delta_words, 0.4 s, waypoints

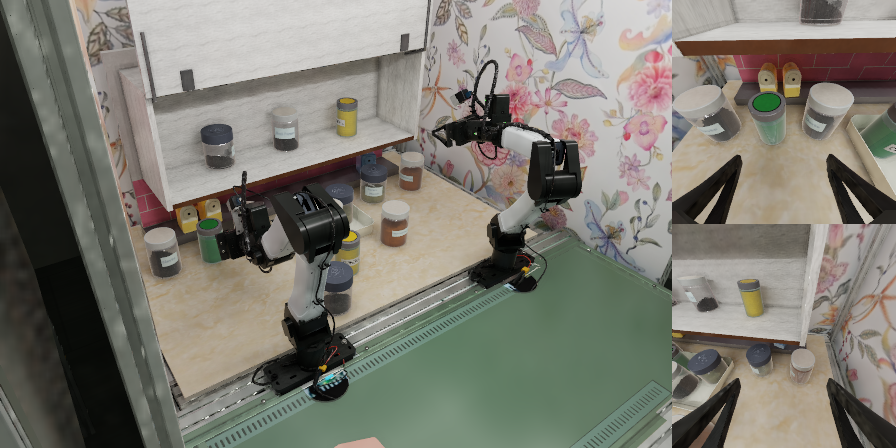R 322 588 1419, -64 27 72, 75 1 67, 85. L -254 743 1087, -51 36 78, 84 0 55, 87. Camera 866, 0 54 84, 100 0 0

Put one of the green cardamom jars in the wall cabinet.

R right 0 tipaway 0 open 1 L left 19 down 20 near 26 tipaway 1 tipleft 1 close 1
